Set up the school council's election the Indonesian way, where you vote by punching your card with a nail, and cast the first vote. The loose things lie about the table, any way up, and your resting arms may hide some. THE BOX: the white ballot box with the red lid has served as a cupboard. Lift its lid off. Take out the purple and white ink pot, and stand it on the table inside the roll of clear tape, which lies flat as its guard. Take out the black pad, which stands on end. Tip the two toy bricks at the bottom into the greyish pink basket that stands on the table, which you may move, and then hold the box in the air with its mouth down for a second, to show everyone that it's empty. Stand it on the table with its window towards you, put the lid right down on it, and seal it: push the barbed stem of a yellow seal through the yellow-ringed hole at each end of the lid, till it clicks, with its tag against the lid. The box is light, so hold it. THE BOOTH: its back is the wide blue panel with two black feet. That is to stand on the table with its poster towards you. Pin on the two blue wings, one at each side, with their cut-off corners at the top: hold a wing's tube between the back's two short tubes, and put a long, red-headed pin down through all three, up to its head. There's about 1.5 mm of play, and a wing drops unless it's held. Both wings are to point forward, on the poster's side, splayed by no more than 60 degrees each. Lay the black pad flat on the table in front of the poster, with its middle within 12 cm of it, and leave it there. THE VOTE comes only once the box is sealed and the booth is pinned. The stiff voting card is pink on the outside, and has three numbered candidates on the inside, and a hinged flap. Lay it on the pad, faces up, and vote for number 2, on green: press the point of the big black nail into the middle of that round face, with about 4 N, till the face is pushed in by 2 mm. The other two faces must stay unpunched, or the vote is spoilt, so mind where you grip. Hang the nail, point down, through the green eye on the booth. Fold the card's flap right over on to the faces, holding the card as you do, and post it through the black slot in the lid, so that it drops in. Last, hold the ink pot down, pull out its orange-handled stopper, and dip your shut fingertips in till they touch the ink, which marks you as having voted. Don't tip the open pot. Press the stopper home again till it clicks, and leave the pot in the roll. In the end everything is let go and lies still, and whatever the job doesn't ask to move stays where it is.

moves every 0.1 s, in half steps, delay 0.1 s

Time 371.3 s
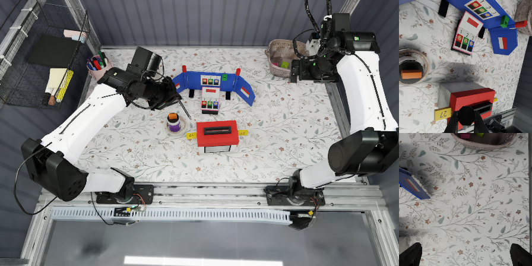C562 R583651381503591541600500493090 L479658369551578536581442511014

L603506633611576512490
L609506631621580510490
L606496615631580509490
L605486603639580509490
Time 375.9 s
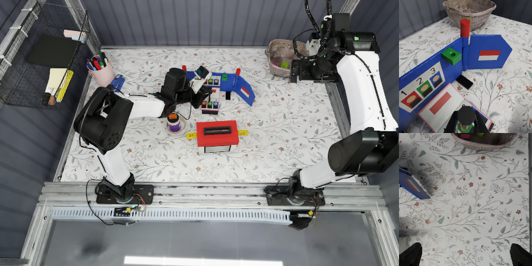C562 R583651381503591541600500493090 L506682396575543550555500417014

L504484508508502496490
L504480508510502495490
L504480508510502495490
L504478508510502495490
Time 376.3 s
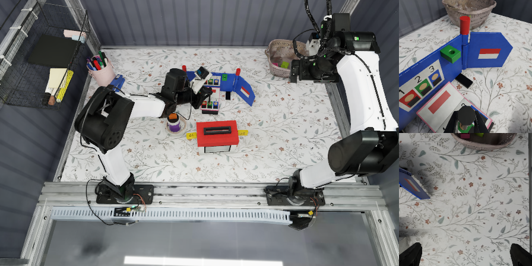C562 R583651381503591541600500493090 L506683396575543550555499417014

L504478508510502495490
L504478508510502495490
L504478508510502495490
L504478508510502495490
L504478508510500495490
L502480508508500496490
L502486506506500498490
L500488506
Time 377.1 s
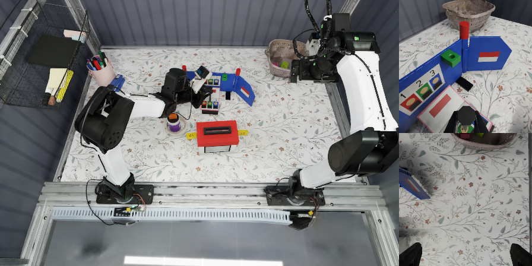C562 R583651381503591541600500493090 L506682397576541550555501416014

L500490504
L500490504
L500490504
L500490504
L500490504
L500490504
L500490504
L500492504
L500492504
L500492504
L500492504
L500492504
L500492504
L500492504
L500494502
L500496500
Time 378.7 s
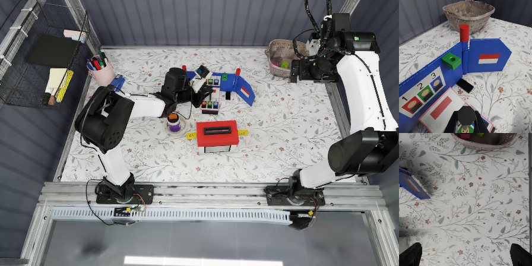C562 R583651381503591541600500493090 L507681397576540551555502416014

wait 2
L500500500
L500502500
L500510500498500500490
L500516500
L500524500494500502490
L500532498492500504490
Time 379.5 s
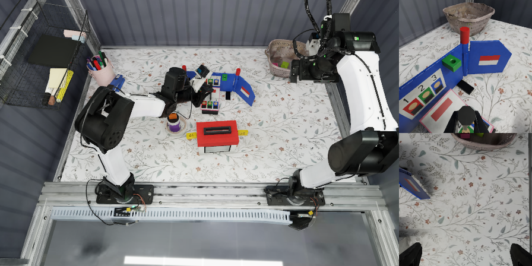C562 R583651381503591541600500493090 L507681397577539551555502416014

L500536498492500504490
L498536498492500504490
L498538498490500505490
L496536496490500507490
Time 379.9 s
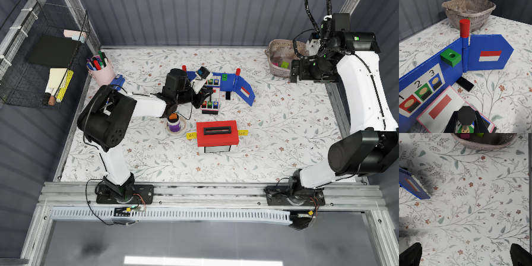C562 R583651381503591541600500493090 L507684397576541550554501416014

L496538494490500507490
L494544492488498509490
L493546490486498509490
L491552490484498509490
L488556491483498511490
L489556489483498511490
L489556487483498511490
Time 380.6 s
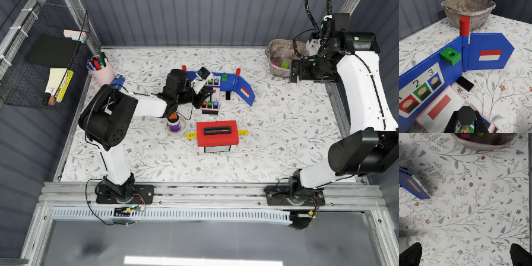C562 R583651381503591541600500493090 L507685398576541550554501416014

L489558487483498511490
L487558487483498511490
L487558487483498511490
L489558487483498511490
L489558487483498511490
L489558487483498511490
L487558487483498511490
L487558487483498511490
L487556487483498511490
L487556485483498513490
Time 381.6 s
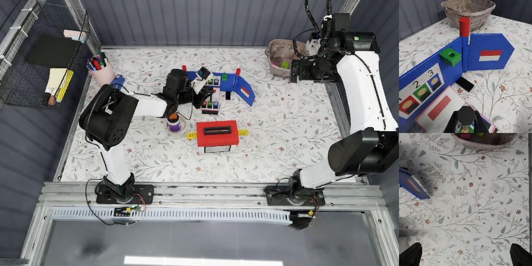C562 R583651381503591541600500493090 L507685398576541550554501416014

L487556485483498513490
L487556485483498513490
L487556485483498511490
L487556487483498511490
L485560485481498513490
L485566483479498513490
L483570481479496515490
L483574479477496517490
L483574479477496517490
L481574481477496515490
L479574481477496515490
L479574481477496515490
L481574479477496515490
L481574479477496517490
L481574479477496517490
L481574481477496515490
L481568481479496515490
L483564483481496513490
L485550487485498511490
L490536491488498509490
L492520492492498504490
L494506494496498502490
L494488494500498500490
L494472494504498498490
L494446494
L492422494
L494410496
L498404502508498496490
L502398506508498496490
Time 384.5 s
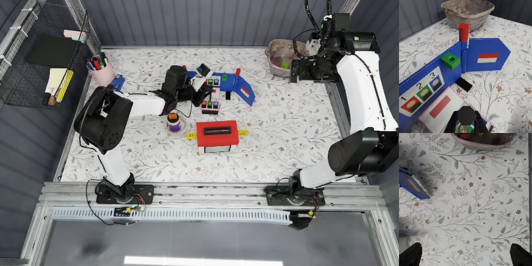C562 R583651381503591541600500493090 L507679397576543549554500416014

L502394508506496496490
L509362514506488496490
L511336515508482496490
L542354544507456490490
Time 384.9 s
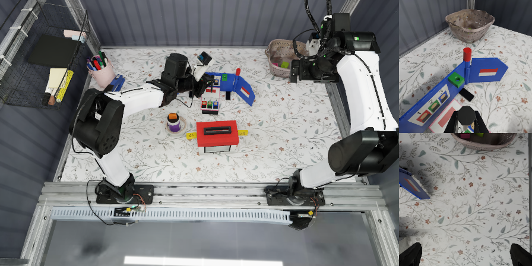C562 R583651381503591541600500493090 L508666400575542551556501417014

L566390569507434484490
L558454567501432484490
L533508562495440486490
L494532548495454490490
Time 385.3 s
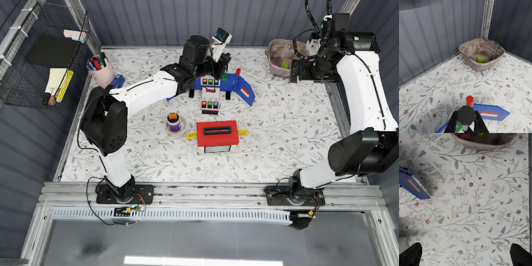C562 R583651381503591541600500493090 L522651406565536567571502429014

L482512537503468490490
L487484525509478486490
L491480514511486485490
L493482510509490490490
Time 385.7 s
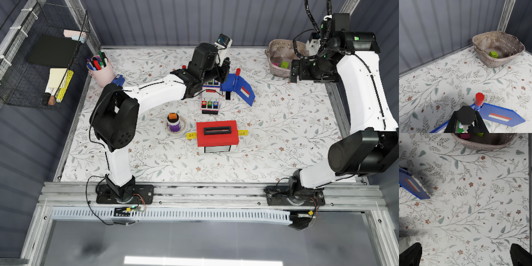C562 R583651381503591541600500493090 L522658410556538574580501440014

L495484510507492490490
L494480508506492492490
L494482508506494492490
L494484508506494492490
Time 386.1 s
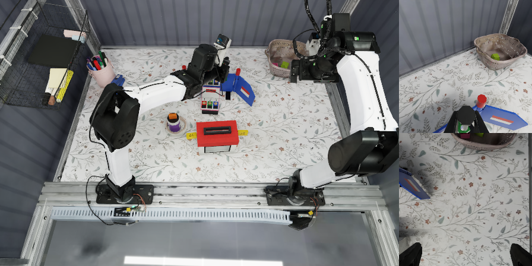C562 R583651381503591541600500493090 L521658410555537575581501441014

L496484506506494492490
L498484506506494492490
L496484506504494492490
L494486506504494492490
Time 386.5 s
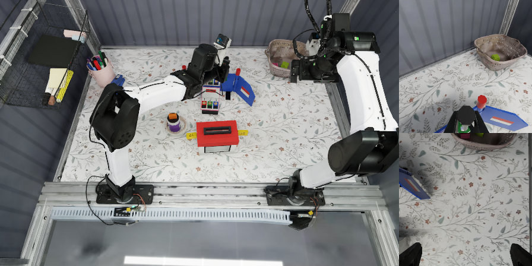C562 R583651381503591541600500493090 L521658410555536575581501441014

L494484506504494492490
L496484506504494494490
L496484506504494494490
L496484506504494494490
L494484506504494494490
L494484506504494494490
L496484506504496494490
L496484504504496494490
L498484504504496494490
L498486504504496494490
L498484504504496494490
L498484504506496494490
L498484504506496494490
L496484504506496494490
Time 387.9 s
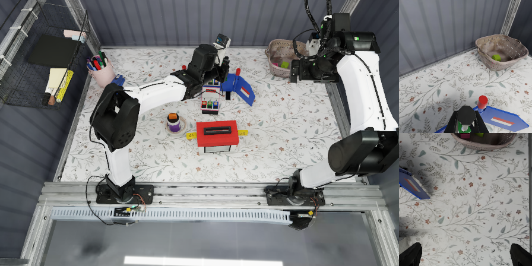C562 R583651381503591541600500493090 L521658411554536576581500442014

L496486504504496494490
L496488504504498494490
L496488504504498494490
L498488502504498494490
L500490502504498494490
L500492502504498496490
L500494502
L500498502
L500500504
L498500504
L498502504
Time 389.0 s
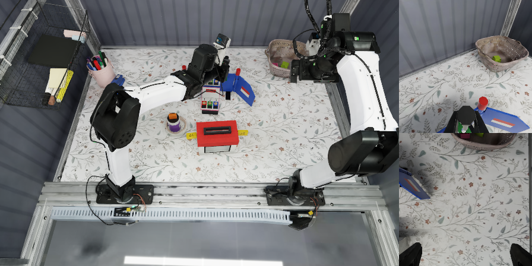C562 R583651381503591541600500493090 L521658411554535576581500442014

L498500504502498496490
L498500504
L500500504
L500500502
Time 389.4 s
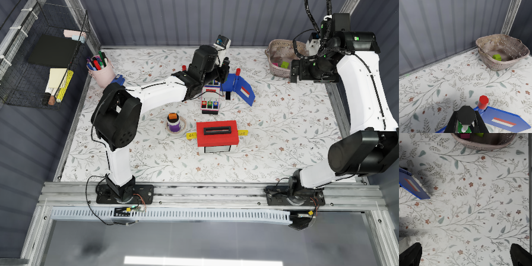C562 R583651381503591541600500493090 L522659411554536576581500442014

L500502502502498498490
hold
L500498502
L498498502
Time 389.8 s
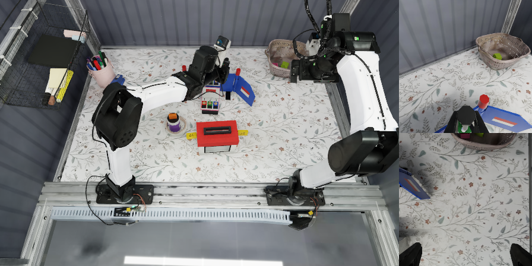C562 R583651381503591541600500493090 L522660411554536576581500442014

L498496504
L498496504
L498496502
L498494502
